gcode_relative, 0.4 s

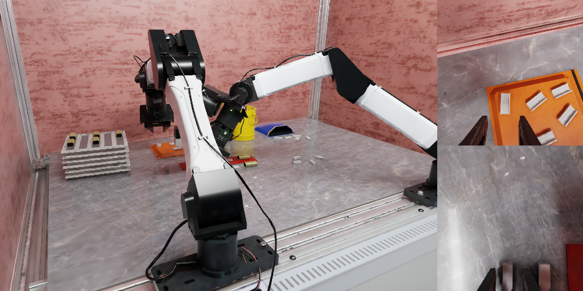R 350 186 21, 8 50 -86, 99 -15 1, 29. L 615 221 77, 62 -17 -77, -27 -96 0, 35. Camera -370 485 360, 85 -42 -32, -44 -90 0

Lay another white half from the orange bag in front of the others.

T1 G91 G1 X2.4 Y-19.2 Z33.2 A-0.3 B0.2 C-5.8 S30.0
T2 G91 G1 X0.0 Y0.0 Z0.0 A0.0 B0.0 C0.0 S36.1
